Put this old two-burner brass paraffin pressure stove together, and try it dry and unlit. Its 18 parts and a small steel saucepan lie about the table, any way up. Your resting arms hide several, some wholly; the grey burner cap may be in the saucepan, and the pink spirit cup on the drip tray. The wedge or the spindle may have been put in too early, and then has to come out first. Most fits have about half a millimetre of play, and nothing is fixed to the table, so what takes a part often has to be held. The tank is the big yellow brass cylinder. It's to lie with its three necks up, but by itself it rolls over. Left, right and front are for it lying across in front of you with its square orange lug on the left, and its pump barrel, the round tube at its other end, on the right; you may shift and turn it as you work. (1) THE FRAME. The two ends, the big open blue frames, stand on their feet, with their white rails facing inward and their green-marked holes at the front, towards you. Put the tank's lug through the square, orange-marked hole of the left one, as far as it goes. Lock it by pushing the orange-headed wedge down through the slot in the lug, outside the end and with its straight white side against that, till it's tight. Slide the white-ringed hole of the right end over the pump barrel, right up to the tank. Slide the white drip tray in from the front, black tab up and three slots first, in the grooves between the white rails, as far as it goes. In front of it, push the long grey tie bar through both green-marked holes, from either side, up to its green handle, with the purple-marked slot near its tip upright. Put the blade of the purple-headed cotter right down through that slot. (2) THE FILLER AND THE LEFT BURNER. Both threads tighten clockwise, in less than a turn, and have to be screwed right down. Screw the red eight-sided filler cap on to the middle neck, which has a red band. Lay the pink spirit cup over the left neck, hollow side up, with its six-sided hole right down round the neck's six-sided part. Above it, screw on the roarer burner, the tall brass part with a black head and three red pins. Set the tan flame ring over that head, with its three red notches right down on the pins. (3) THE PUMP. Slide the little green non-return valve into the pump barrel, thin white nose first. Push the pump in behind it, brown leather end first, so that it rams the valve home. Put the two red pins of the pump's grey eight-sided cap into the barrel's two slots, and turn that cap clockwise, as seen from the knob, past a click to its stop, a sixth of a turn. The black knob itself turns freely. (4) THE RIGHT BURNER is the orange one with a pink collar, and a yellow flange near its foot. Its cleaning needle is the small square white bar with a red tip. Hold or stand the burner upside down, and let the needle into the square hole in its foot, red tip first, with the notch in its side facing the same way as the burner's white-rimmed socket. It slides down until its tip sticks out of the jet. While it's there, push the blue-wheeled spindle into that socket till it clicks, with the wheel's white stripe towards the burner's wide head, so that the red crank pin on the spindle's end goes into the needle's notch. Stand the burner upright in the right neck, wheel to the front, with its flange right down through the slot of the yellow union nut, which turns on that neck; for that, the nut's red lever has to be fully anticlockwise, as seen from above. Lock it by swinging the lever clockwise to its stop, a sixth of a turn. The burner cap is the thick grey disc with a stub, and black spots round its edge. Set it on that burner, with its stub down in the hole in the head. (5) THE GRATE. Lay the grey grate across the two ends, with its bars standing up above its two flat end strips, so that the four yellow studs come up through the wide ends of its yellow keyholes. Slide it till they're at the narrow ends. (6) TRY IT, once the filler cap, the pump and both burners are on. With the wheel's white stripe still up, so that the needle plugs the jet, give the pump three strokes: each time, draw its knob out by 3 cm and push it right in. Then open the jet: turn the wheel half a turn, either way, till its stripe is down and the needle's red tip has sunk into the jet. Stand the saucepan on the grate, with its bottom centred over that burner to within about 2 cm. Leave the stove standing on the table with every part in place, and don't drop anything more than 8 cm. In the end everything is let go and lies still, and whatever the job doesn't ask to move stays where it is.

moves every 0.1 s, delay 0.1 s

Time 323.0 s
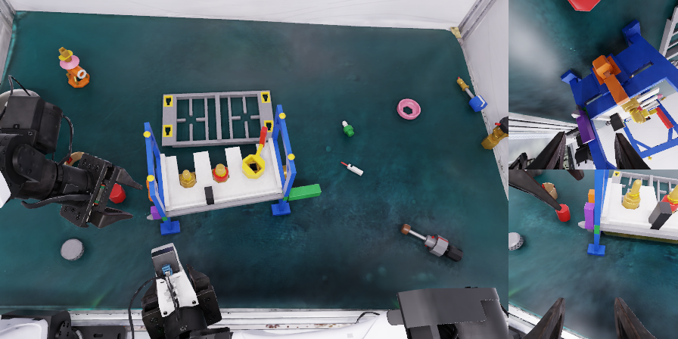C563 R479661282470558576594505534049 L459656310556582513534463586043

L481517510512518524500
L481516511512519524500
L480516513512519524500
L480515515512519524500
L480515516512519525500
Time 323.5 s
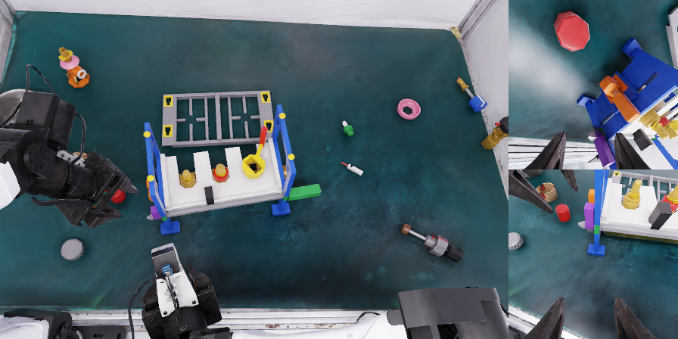C563 R479661282470558576594505534049 L455660311540591512560464572043

L480515518512520525500
L480514520512520525500
L479514521512520525500
L479514521512520525500
L480513520511519524500
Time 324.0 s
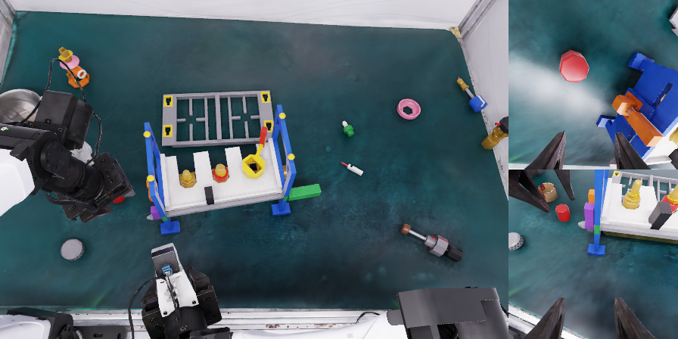C563 R479661282470558576594505534049 L450665314521597515582474551043

L482513518509516522500
L483513515508514520500
L486511511506510516500
L487511510505509515500
L487511510505508515500
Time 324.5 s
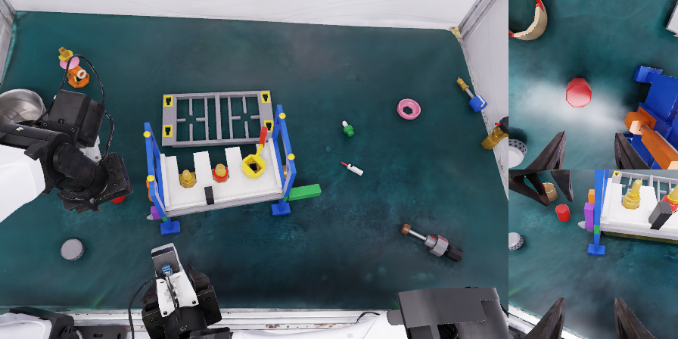C563 R479661282470558576594505534049 L447667319508598520593485534043

L487513510504509515500
L487513509504509516500
L488511508504507513500
L490509506503505510500
L491507505503502508500
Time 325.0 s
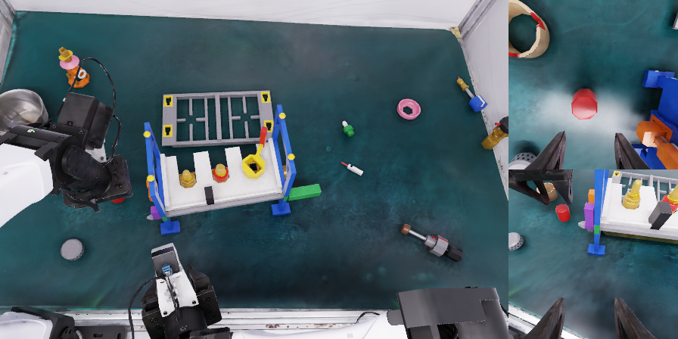C563 R479661282470558576594505534049 L445669320500597522597494524043

L493506505503501507500
L493506504502501507500
L493506504502501507500
L494505503502500506500
L496503502501500504500
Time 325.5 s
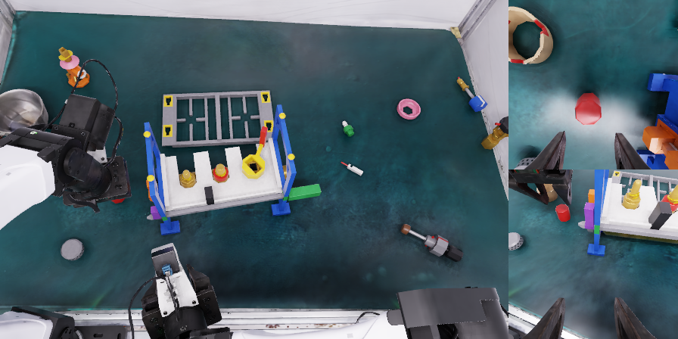C563 R479661282470558576594505534049 L444670321497597524597498522044

L498501502
hold
hold
hold
hold
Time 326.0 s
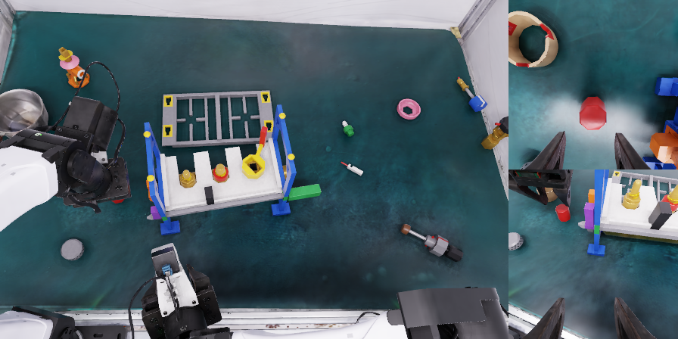C563 R479661282470558576594505534049 L443671321494597524597501522044

L501507503500498499500
L501513504
L501516505501497499500
L500516503501496499500
L500514504501496499500
L500512504501496499500
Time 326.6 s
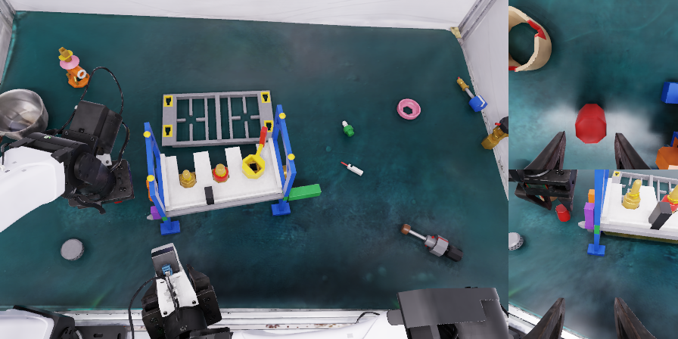C563 R479661282470558576594505534049 L443675322493597524597501523044

L500510504501496499500
L499510502501497499500
L499510502501497499500
L498509501
L498507501
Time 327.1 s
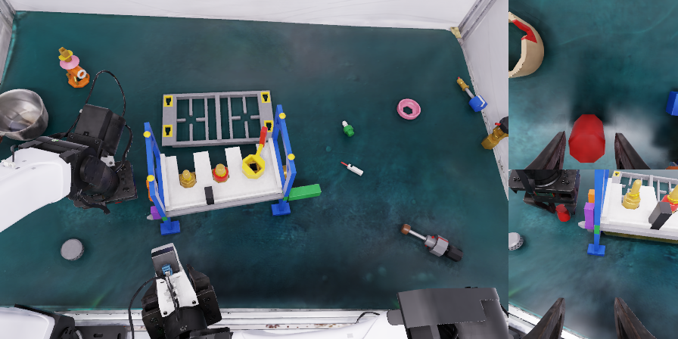C563 R479661282470558576594505534049 L443679324494597525597500524044

L499506500
L499505499
L499505498
L498503498
L498503498
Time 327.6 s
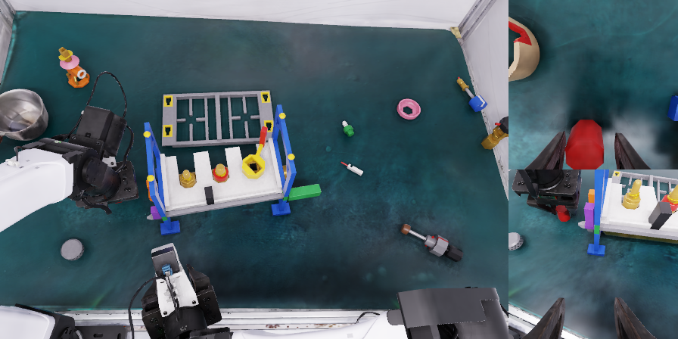C563 R479661282470558576594505534049 L443680325494596526597500524044

L499503497
L499503497499498500493
L499503497499498500493
L499502498
hold
hold
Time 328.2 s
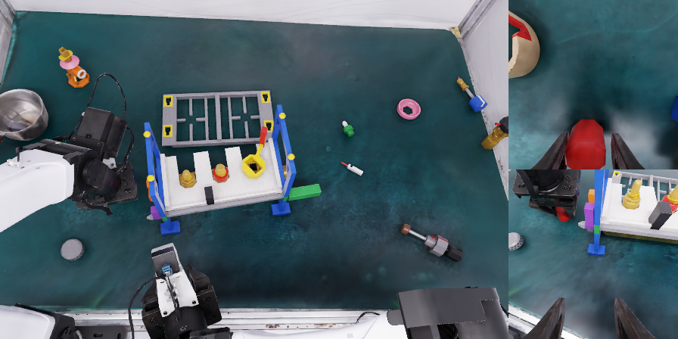C563 R479661282470558576594505534049 L443681324494597525597500526037

hold
L500500500500500500463
L500500500500500500463
L500500500500500500470
L500500500500500500470
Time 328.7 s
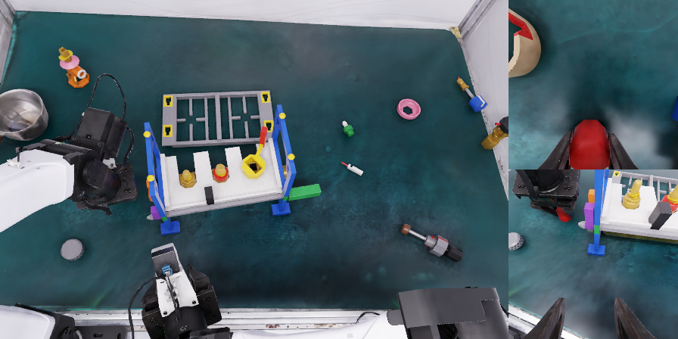C563 R479661282470558576594505534049 L443681324493597525596500526030

L500500500500500500470
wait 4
L500486500
L500472499
L501451497
L502433498502501499490
L503424493502502499490
L504426485
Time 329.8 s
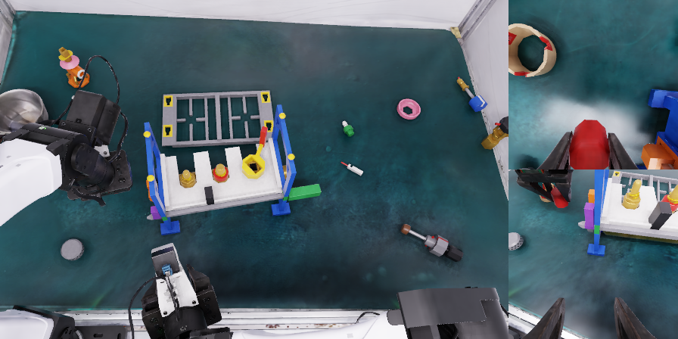C563 R479661282470558576594505534049 L443668325494596527596499527030

L508430477498504500490
L511432474497505500490
L516433476498506500490
L521434479499507500490
L533444486499508500490
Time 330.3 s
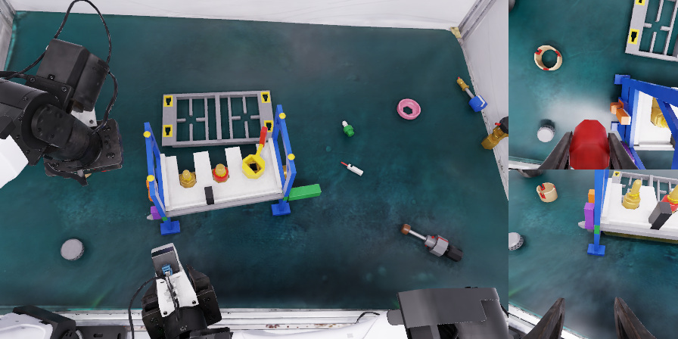C563 R479661282470558576594505534049 L449639323497595532598496520030

L541454492498509500490
L543477499497508501490
L539492503497507501490
L536499505498505501490
L536503508499504500490
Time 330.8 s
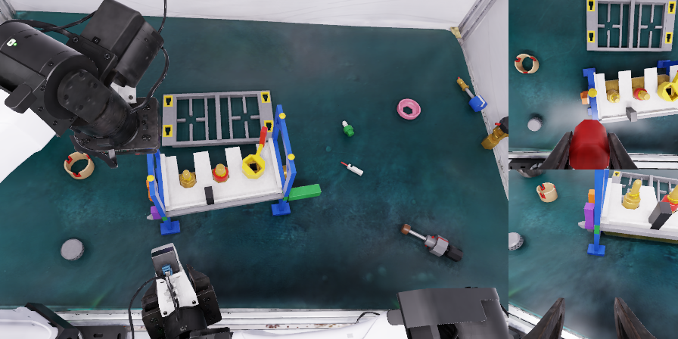C563 R479661282470558576594505534049 L467627323502595531600496506030

L537506510500504500490
L537511510500504499490
L537515511501504499490
L537518511502504499490
L535517511502503499490
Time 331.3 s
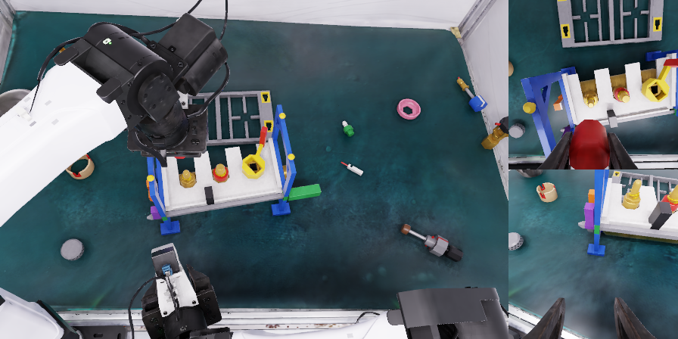C563 R479661282470558576594505534049 L482635326502596526600499499030

L525511509503502498490
L519511508502501498490
L515509506502501498490
L514513504
L513515501500502501490
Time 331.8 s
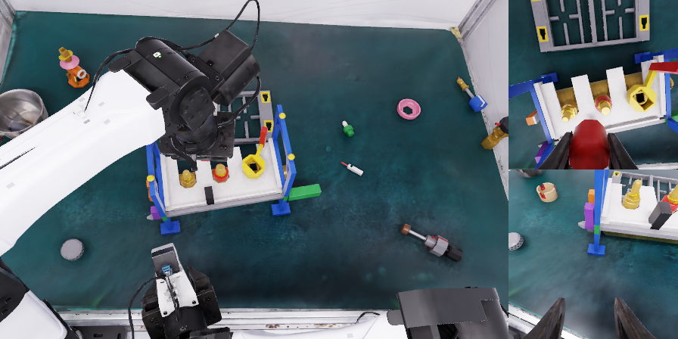C563 R479661282470558576594505534049 L490641328503596527600498496030

L511512501
L509508502
L507507502
L506507502
L506508501500501501490
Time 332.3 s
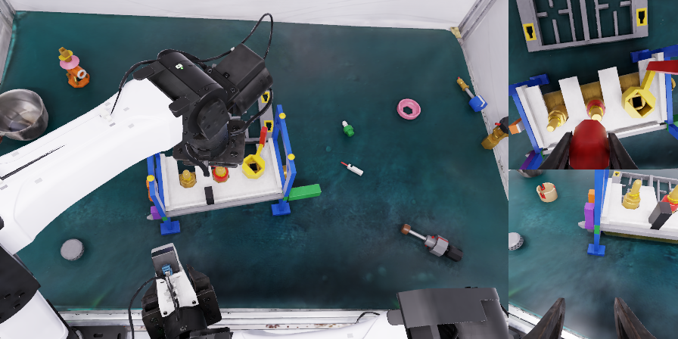C563 R479661282470558576594505534049 L494646328503596526600499494030

L506508501
L505505500
L503502500
hold
hold
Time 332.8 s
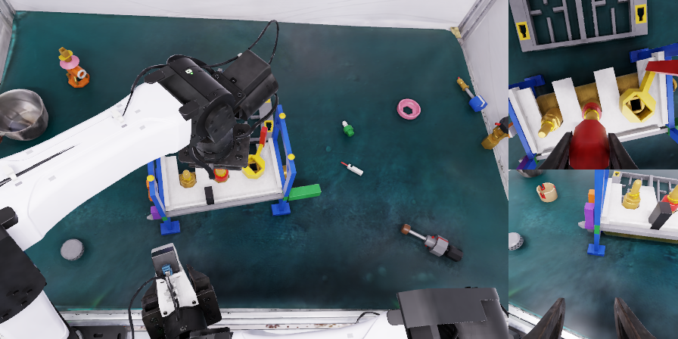C563 R479661282470558576594505534049 L495648328502596526600499494030

hold
L501502500
L501505500
L500507500
L500509499
L501508500
L502507500
L502504501
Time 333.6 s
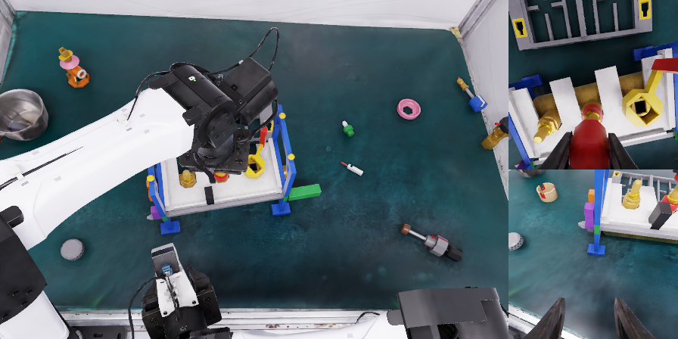C563 R479661282470558576594505534049 L495651328502597526600500493030

L501502501
hold
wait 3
L500501500
L500503500
L500505500
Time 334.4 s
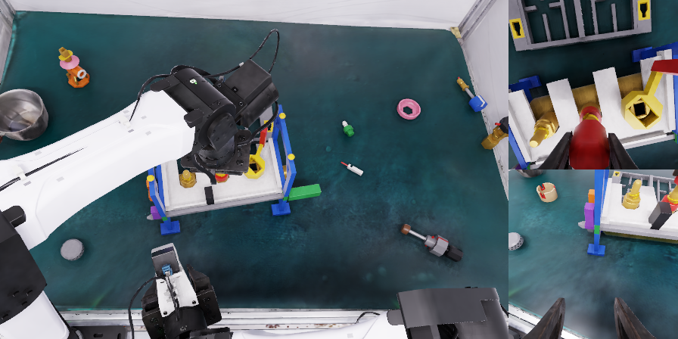C563 R479661282470558576594505534049 L495652328502596526600499493030

L500505500
L500506501
L501506501
L501508501
L501509501
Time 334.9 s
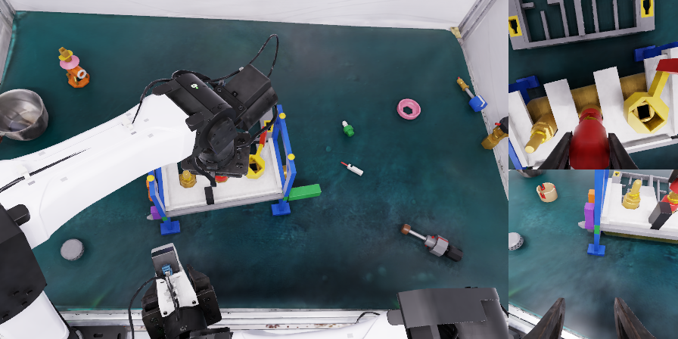C563 R479661282470558576594505534049 L495654328502596526600500493030

L501510501
L501510501
L501506501
L501503501
hold
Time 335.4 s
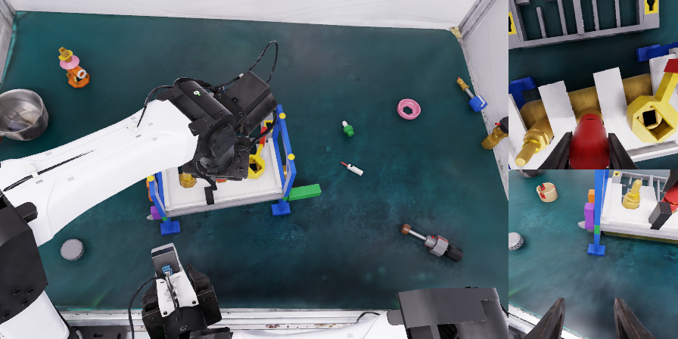C563 R479661282470558576594505534049 L495657328502596526600500493030

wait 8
L500502501500508501490
L500502501500517501490
L501502500500524501490
L502502499500529500490
L503502499499531499490
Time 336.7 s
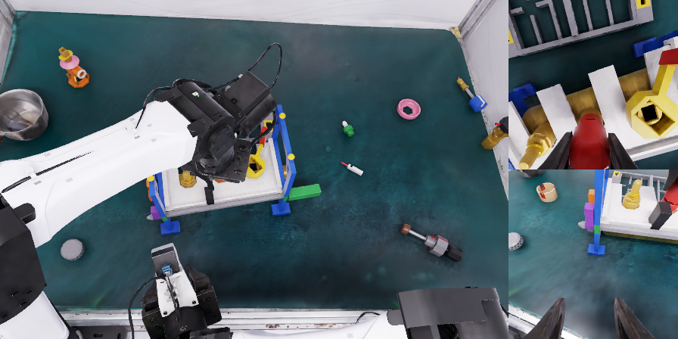C563 R479661282470558576594505534049 L495657328503596527598502480030

L502502499499531498490
L503502499499532498490
L503502499499532498490
L503502498499533499490
L503502498499533498490
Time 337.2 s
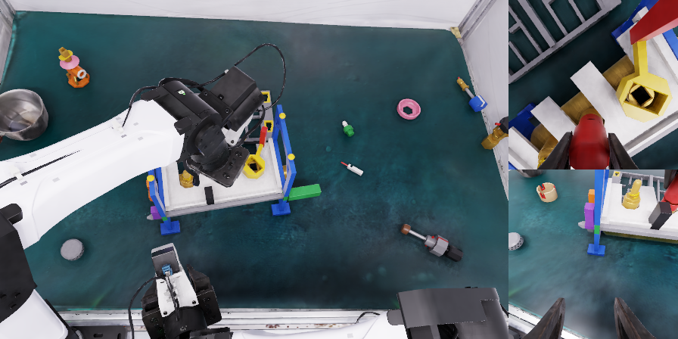C563 R479661282470558576594505534049 L496657328512597523585502448030

L503502498499533498490
L503502498499533498490
L503502498499533498490
L503502498499533498490
L502502498499533499490
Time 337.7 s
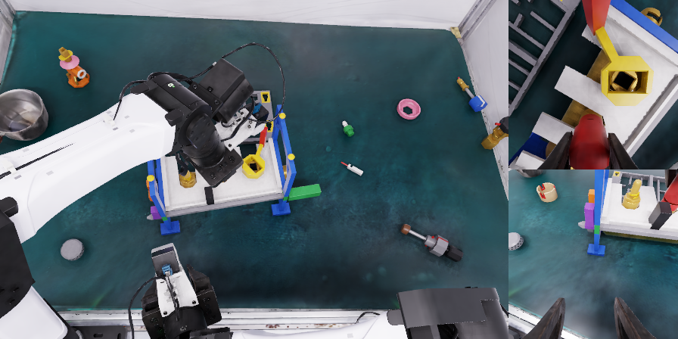C563 R479661282470558576594505534049 L496657328519597517562501421030

L502502498499533499490
L502502498499533499490
L502502498499533499490
L502502498499533499490
L502502498499533499490
